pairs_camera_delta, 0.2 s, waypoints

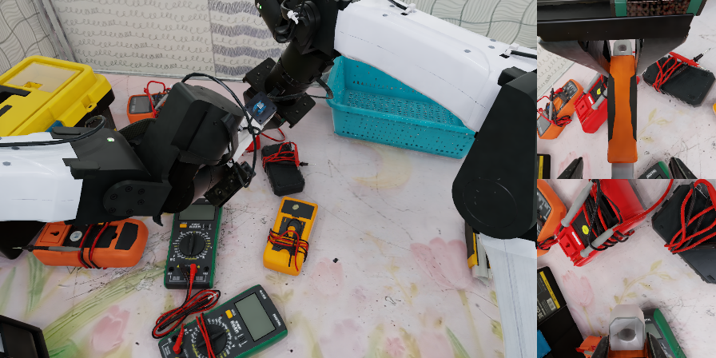R -16 -100 612, -41 38 83, 71 70 4, 26. L -66 -41 547, 19 -26 95, 69 72 6, 61. Camera 560, 1 -66 -75

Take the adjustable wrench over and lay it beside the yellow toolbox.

R: position x=+0 y=+0 z=+0 grip=-26 | L: position x=+5 y=-8 z=+11 rotation rx=+0.5 ry=+1.2 rz=-0.2 grip=-1
